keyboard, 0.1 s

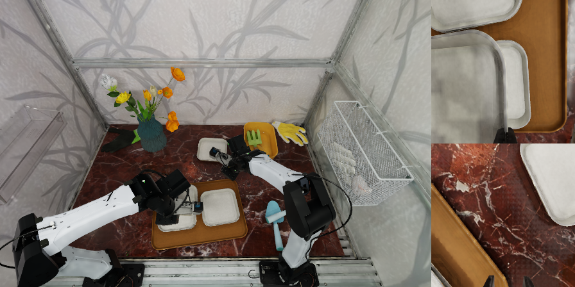R 46 768 506, -36 85 39, 50 -18 85, 23. L -139 721 288, 14 98 15, 2 15 -99, 3. Camera 864, 0 76 65, 100 0 0

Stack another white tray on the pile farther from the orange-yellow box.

R> a2 w5 i1 q2 l1 z3 L> a1 f8 s5 i1 l1 x3
